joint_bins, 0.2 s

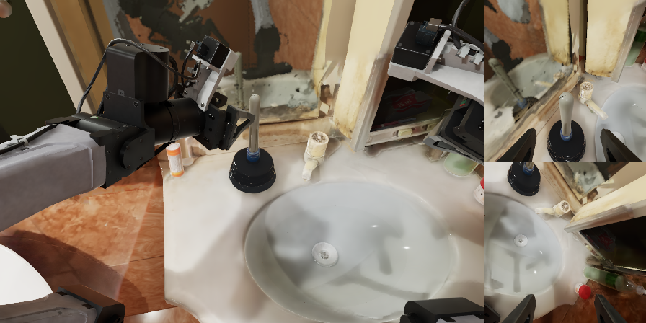R joints 5 52 83 -82 0 -56, 189 -207 317, 62 7 -78, 71 -49 52, 58. L joints -20 65 40 3 24 9, 323 45 221, 66 -66 -35, -71 -71 0, 65. Camera -84 22 543, 67 2 -74, 2 -100 0

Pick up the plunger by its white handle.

127 126 128 127 130 123 159 128 132 126 129 126 128 179
